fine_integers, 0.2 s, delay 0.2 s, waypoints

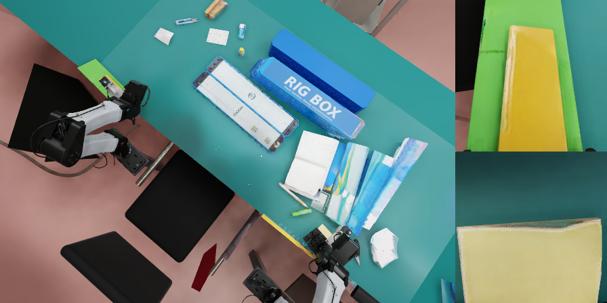R 270 -408 11, 24 -2 -97, -10 -100 -1, 91. L 151 573 25, 2 77 -64, 100 -4 -1, 71. Camera 160 -37 1091, 11 11 -99, 68 -73 -1
26969,-40774,1112,31110,-1523,3753,9072,15124,57283,2528,-17442,-16602,-7997,7142

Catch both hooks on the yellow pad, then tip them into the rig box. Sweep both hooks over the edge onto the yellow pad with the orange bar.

26812,-40833,332,31159,-1592,3398,6578,15103,57262,2543,-17454,-16605,-7961,4509
